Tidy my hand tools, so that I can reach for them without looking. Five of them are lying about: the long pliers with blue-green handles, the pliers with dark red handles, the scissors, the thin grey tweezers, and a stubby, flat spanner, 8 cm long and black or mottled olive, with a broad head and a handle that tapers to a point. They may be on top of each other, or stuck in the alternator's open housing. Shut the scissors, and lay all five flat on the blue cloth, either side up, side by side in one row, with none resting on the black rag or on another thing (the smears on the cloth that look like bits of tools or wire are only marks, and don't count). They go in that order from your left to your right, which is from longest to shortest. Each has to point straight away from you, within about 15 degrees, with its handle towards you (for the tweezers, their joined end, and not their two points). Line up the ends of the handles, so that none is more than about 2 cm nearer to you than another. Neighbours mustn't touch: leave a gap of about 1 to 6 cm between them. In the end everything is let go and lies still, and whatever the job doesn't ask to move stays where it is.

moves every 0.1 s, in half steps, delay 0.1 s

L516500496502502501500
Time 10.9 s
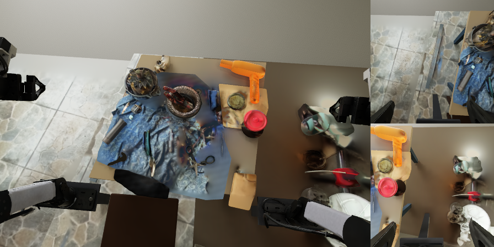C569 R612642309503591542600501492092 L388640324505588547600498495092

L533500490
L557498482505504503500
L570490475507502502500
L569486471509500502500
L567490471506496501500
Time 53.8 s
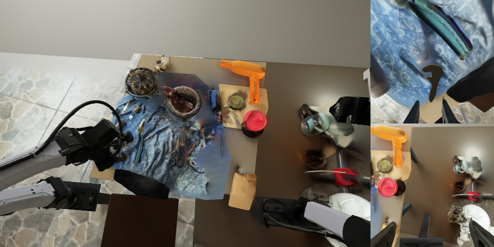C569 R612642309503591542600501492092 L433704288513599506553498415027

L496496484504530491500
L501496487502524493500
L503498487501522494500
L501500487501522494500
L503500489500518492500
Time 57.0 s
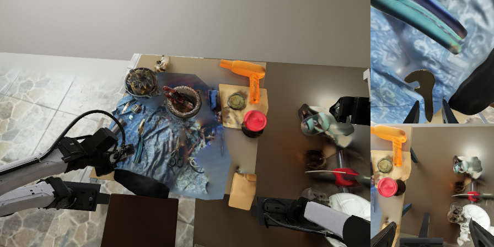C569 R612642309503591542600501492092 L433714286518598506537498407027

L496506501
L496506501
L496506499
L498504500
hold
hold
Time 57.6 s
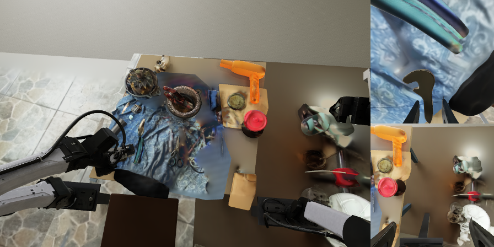C569 R612642309503591542600501492092 L433715286517598504537498407027

hold
hold
L499502504502498500500
L499504504
L498504500
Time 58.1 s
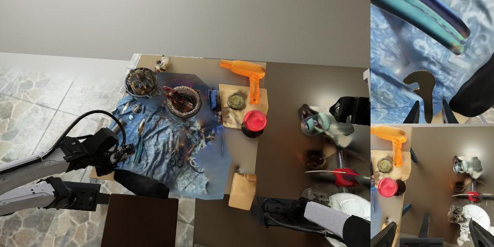C569 R612642309503591542600501492092 L433715286518598505538498407027

L495504497
L495504497
L495504497
L495504497
L495504497
L495504497
L496504499
L495504497
L495504497500500500473
L495504497500500500473
L496504493496500501488
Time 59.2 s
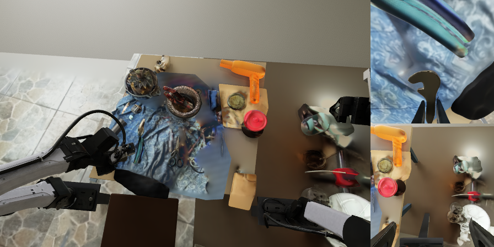C569 R612642309503591542600501492092 L433715287518598507538500408013

L496504493496500501488
L496504493496500501488
L504486501501500496490
L515470511504500493490
L515462511504500491490
L518454514506500490490
L523440519507500488490
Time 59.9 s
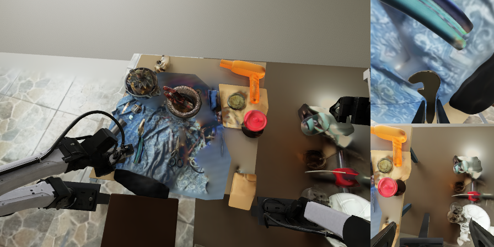C569 R612642309503591542600501492092 L431714285515599504539498408012

L530430524511500487490
L528436524509500487490
L523448519506500490490
L517458512505500495490
L518462514504500493490
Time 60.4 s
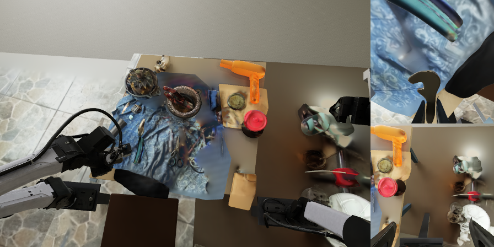C569 R612642309503591542600501492092 L430709284513599502539497408012

L523464519508500490490
L528464522510500489490
L528464524509500487490
L528464524509500487490
L528466522509502487490
L523472517508500490490
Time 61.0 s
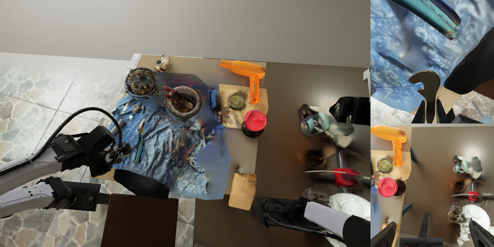C569 R612642309503591542600501492092 L431707285515599504539498408012

L513484509505500495490
L507492504
L502496501
hold
hold
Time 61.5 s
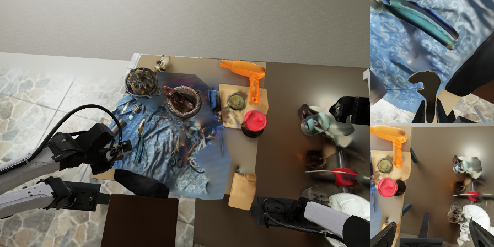C569 R612642309503591542600501492092 L433705286518598506539499408012

hold
L518504498498496500490
L536506495497492503490
L561508498497484503490
L575508503497476503490
L578508506499468502490
L578508508501464504490
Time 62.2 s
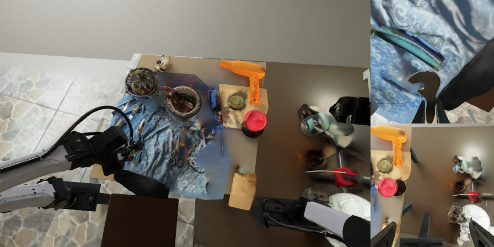C569 R612642309503591542600501492092 L446704285519598504544495410012

L578510508501462504490
L580510509501462504490
L556512509503468503490
L558512509503468503490
L562512510503468505490
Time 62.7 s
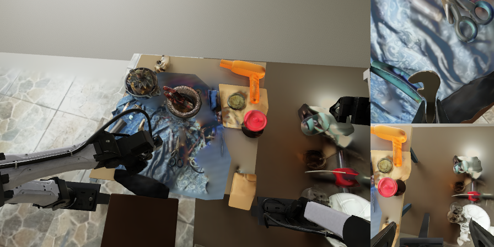C569 R612642309503591542600501492092 L464704285518598506561494421012

L579514510503466503490
L553516508503472505490
L551516508503470505490
L560516508503468505490
L574516509503466505490
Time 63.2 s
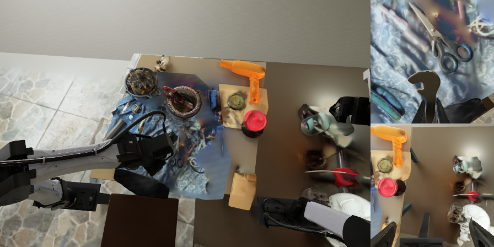C569 R612642309503591542600501492092 L478704286518598509572493431012

L551518508503472505490
L552520510503472505490
L558520511503470505490
L576520508503468505490
L553522506503474505490
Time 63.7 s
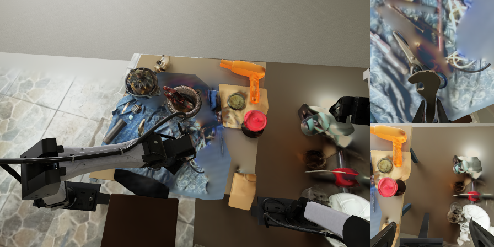C569 R612642309503591542600501492092 L495704286517598510583491445012

L553522508505474505490
L558522511505472505490
L577524510505468503490
L553528508505474505490
L551536508505474505490
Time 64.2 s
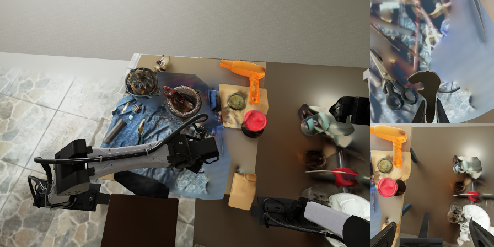C569 R612642309503591542600501492092 L509704286517598512590490459012

L549538509506476507490
L556542509505476505490
L545544506506478507490
L526538506506484507490
L516540508508486506490
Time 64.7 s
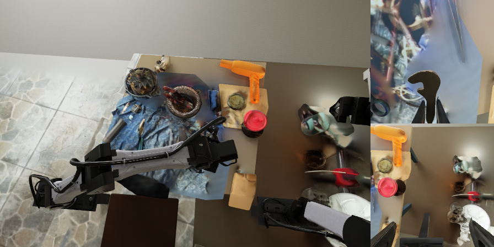C569 R612642309503591542600501492092 L520706286516598514594489469012

L511542510508490506490
L508548508506490507490
L504550507506492509490
L504548507506494509490
L503546505506494509490
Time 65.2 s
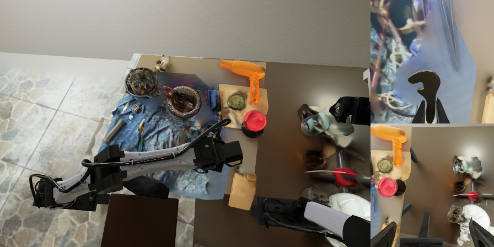C569 R612642309503591542600501492092 L523709287517597515596487474012

L501544506506494509490
L496544507506496509490
L492542508506496509490
L490538509506498509490
L489538507506498509490
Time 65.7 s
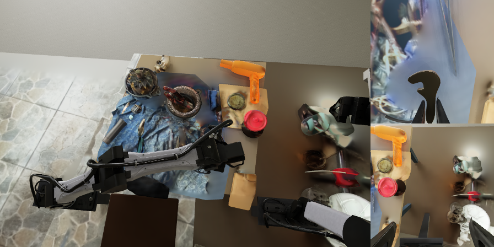C569 R612642309503591542600501492092 L524710287517597515596487476012

L489538507506500509490
L487538507507498511490
L485538508507500511490
L487538505505500511490
L488530503504500507490
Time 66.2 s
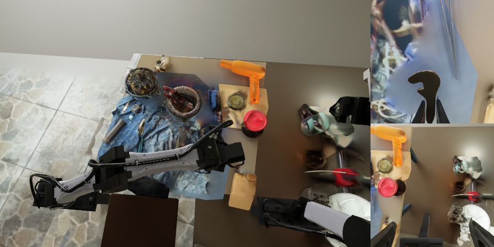C569 R612642309503591542600501492092 L524712288515597517597489477012

L492518500
L496504499
hold
hold
hold
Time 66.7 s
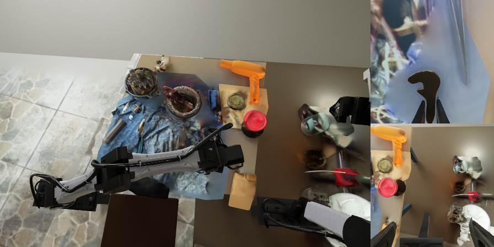C569 R612642309503591542600501492092 L523714288513597519597491476012

R484500500 L498502499498500500518
R467500498 L498502499498500500518
R439500496498500500493 L502488500498500499514
R424500492498504500493 L502474501500500498500
R421500488498506500500 L511462503499500494500
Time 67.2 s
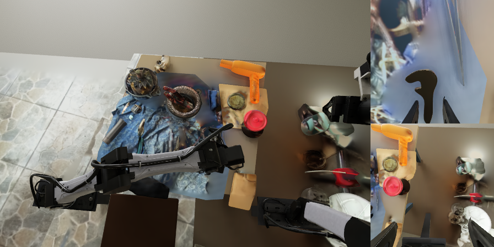C569 R603642310500591542600501498086 L524714288514597519597491476029

R424502485497510503483 L515454504500500492500
R424504485497512503483 L522450505500500490500
R423504488495514503492 L515454503500500492500
R446502490497514503500 L515464503500500492500
R449500494497514503482 L511468502
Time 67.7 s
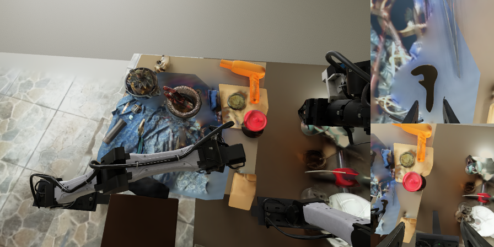C569 R584643307498592538600503499065 L523710288513597519597492476029

R438498499497512505482 L509462502499500496500
R422498500497510505491 L509456502
R443496503499512504500 L515464504501500494500
R447506502497512505485 L497476505
R442516500493510504485 L485478508497500497500
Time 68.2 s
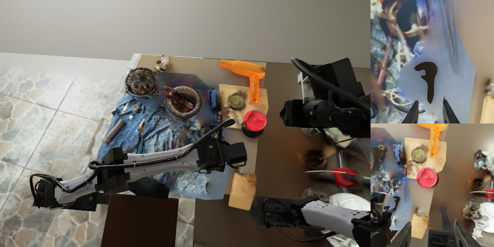C569 R571644307496594535600505499045 L523706288512597519597492476029

R428526499491508504493 L473476507
R432542500488508503494 L461444509497502495500
R443554501488510501494 L454420515497504488500
R449566500485510497500 L445414521497504486500
R465558498487508497500 L463428519497504486500
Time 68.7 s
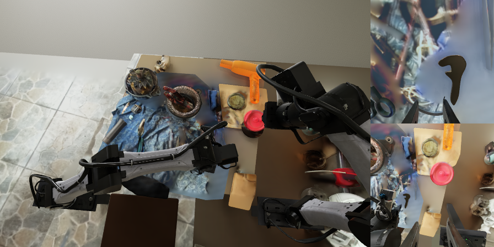C569 R557654306495596526600506498033 L510707288506598517597498476029

R468564497486506495500 L454444515495506489510
R468568495487506497500 L444454514494508491510
R463582492485504496500 L425454514492508494505
R469570493486504495500 L450448516495506489500
R471570491486504495500 L450446516495508489512
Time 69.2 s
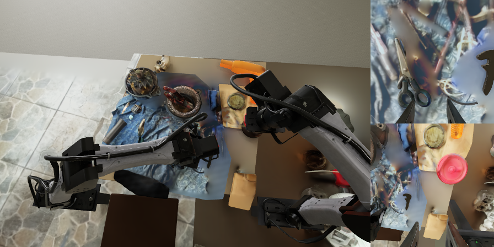C569 R552666306498598519600503496033 L497705290504599514597500475039

R467574491487504497500 L444450514495508489512
R465588490485504496500 L430450515494508491506
R474574488485502496500 L450450514495506489500
R474572488486502495500 L452450514495508489512
R471574489489502498500 L446454513496508491512
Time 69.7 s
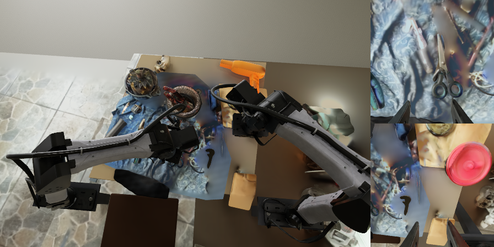C569 R545680307500599514600501496033 L481702293502599511596501473059

R466588488489502498500 L431452514496508491506
R478576485489502497500 L449454512495508489500
R480572484489504497500 L448454513496510491512
R476570487492504500500 L439458511494510491512
R474582486492502500500 L425460512494510493506
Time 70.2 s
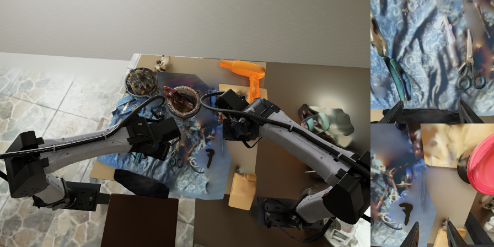C569 R540694307500599511600501496033 L467698295502600509596500471074

R481568482491502498500 L445460509496508491500
R487554480491502496500 L447460509496510493512
R488540486493502498500 L438464509494510493512
R489540488494502499500 L425462512494510493505
R492536485493502498500 L445464509498510490500
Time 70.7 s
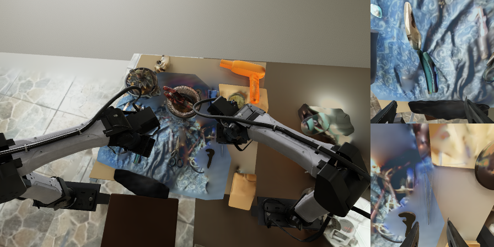C569 R538702306500600509600500496033 L452694298500600505595501470086

R494528485493502498500 L446464507498512490505
R495520487 L438468507496512493506
R497516488 L426466510495510495500
R497514488 L447468509498510492500
R499514488 L447470509498512492500
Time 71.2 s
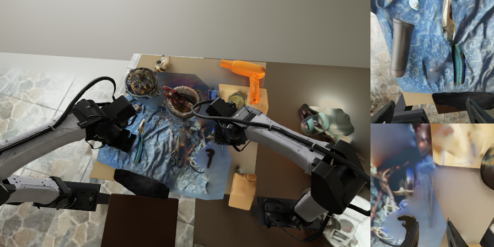C569 R537704306500600508600500495033 L438691300499600503595502469091

R498512490 L436470509496512493500
R499508494 L424468510496512493500
R499504496 L446470507500512492500
L452472505500514492500
L454474505498514492500
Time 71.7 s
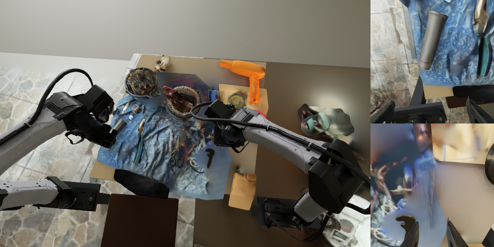C569 R537705304501600506600499495033 L425688302498600500594502467091

L454476507498512492500
L464478505500512492500
L472478503502510491500
L480478503502508491500
L486480501502508491500
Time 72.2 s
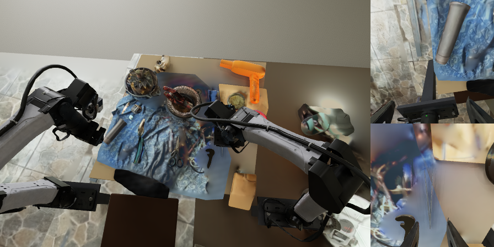C569 R537705304501600506600499495033 L415687303496600497593502464091

L488480501502508491500
L488480503504506491500
L488478503504504491500
L490478502504504491500
L493480504504504491500
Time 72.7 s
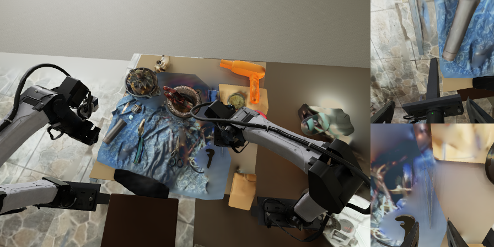C569 R537705304501600506600499495033 L411686303496600496593502463091

L499480504506504490500
L503480503506504490500
L505480503506504490500
L505480503506502490500
L507480502506502490500
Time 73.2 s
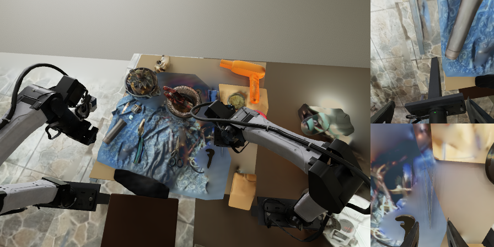C569 R537705304501600506600499495033 L410686304496600495592502461091

L506480501506500490500
L507482502506500492500
L505486505505500495500
L505492505
L503494505
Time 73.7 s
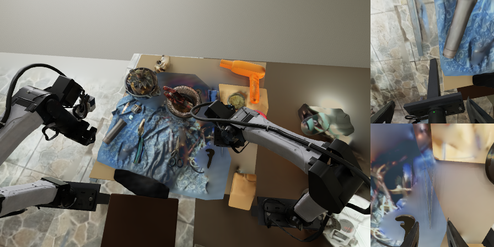C569 R537705304501600506600499495033 L411684303500600497592499461091

L501494506
L501496504
hold
hold
hold
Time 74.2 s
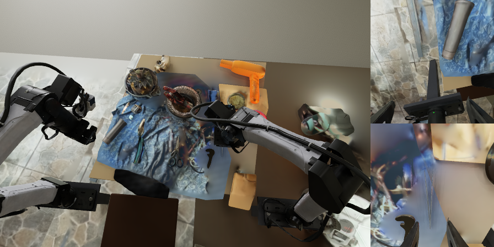C569 R537705304501600506600499495033 L411684304500600498592499461091

R500516498
R497528497
R501528494497500497500
R502528493
R501532496
R503536495
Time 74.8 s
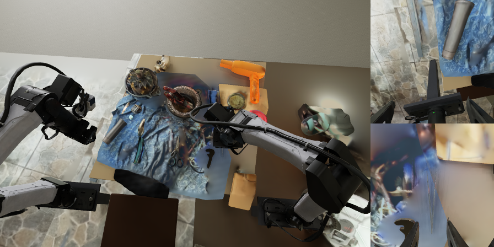C569 R536709304500600507600500495033 L411684304500600498592499461091

R505534495495502495500
R505530495
R503526497
R502526500498502499500
R500526502500502500500
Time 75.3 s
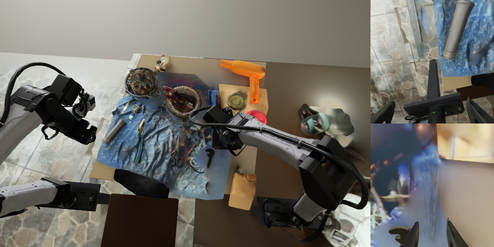C569 R536713304500600507600500496033 L411684304500600498592499461091

R502522500
R503516497
R503514497
R503514497
R503512497
R503512497
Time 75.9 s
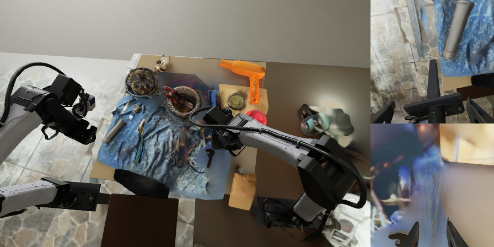C569 R536714304500600508600501496033 L411684304500600498592499461091

R504510499
R502506500
hold
hold
hold
R500502500500500500467
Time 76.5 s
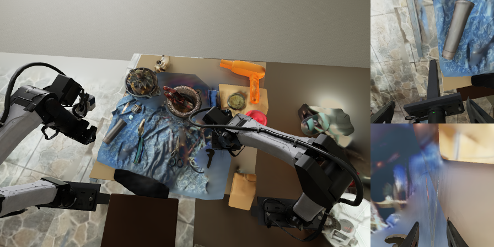C569 R536715304500600507600500495033 L411684304500600498592499461091

R500502500500500500467
R502502500500500498489
R504502499500500498494
R504502499500500498494
R504502499500500498494
R496486507502500501494
R489470515505500505494
R487460515508500506494
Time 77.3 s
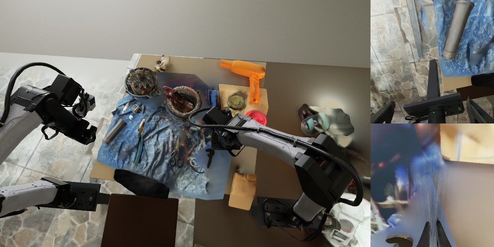C569 R536715304500600507600500495007 L411684304500600498592499461091

R484448518508500508494
R482436521510500508494
R481426523511500510494
R484432518511500510494
R487442515508500508494
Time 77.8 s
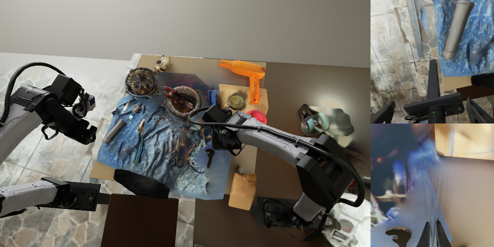C569 R537712303503600504600497495007 L411684304500600498592499461091

R492450510508500506494
R491456513508500506494
R485456516510500508494
R482456521511500510494
R482458521511500510494
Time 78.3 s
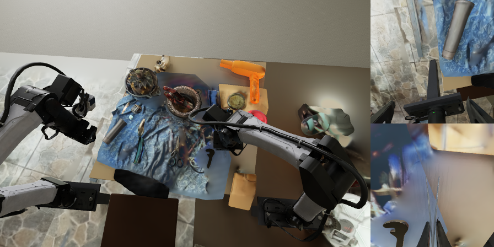C569 R538710302505600502600495495007 L411684304500600498592499461091

R482458521511500510494
R484460518511500510494
R485466516511500510494
R492476510508500506494
R497490505
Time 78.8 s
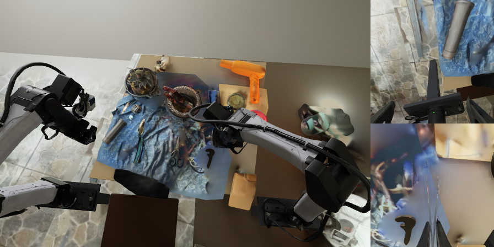C569 R536706304501600506600500495007 L411684304500600498592499461091

hold
hold
hold
R486504493
R470508485498500499494
R444510474
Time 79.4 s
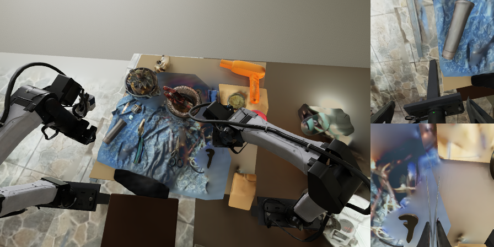C569 R534705304500600507600501496007 L411684304500600498592499461091

R428516468
R430526465497504495494
R436538464496506493494
R443544470496508493494
R453546474496508493494
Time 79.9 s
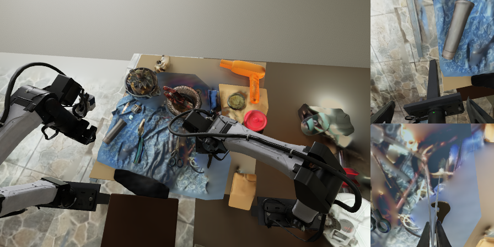C569 R517706297498600508600502497007 L411684304500600498592499461091

R464544478496506493494
R478536485496506493494
R487540489496506493494
R494544491496504493494
R498548490496504493494
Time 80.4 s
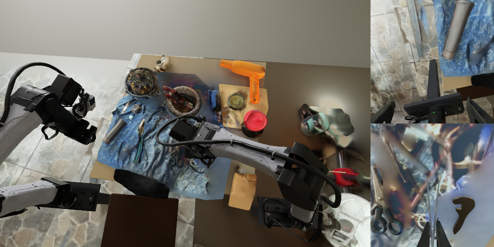C569 R512709294500600507600501495007 L411684304500600498592499461091

R498546490496502493494
R498546492496502493494
R500548492496502493494
R502544491496502493494
R503536495499502494494
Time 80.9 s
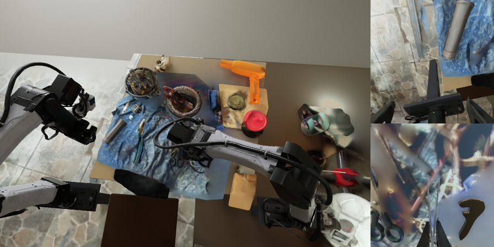C569 R510712294500600507600501494007 L411684304500600498592499461091

R504532499500502498494
R506530499
R513532495496502493494
R519532491496502491494
R517532492496502491494
